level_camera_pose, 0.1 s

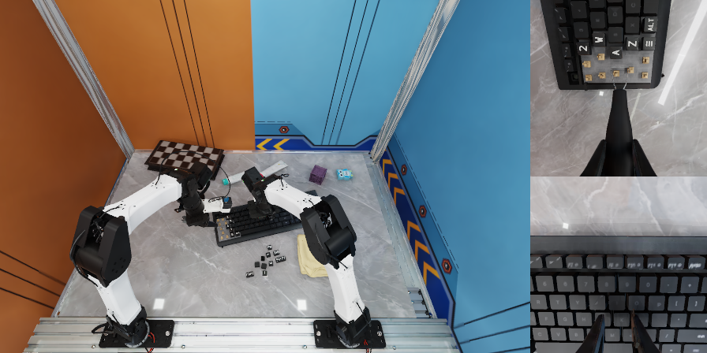R -9 840 506, -6 97 23, 97 0 25, 26. L -208 786 445, 10 99 2, 24 0 -97, 23. Camera 885, 0 77 64, 100 0 0
R498710377494597523597500525026 L448697361510599502524500403023

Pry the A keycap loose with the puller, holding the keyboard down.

R498714376496598520597499526026 L449698362509600503524501403000
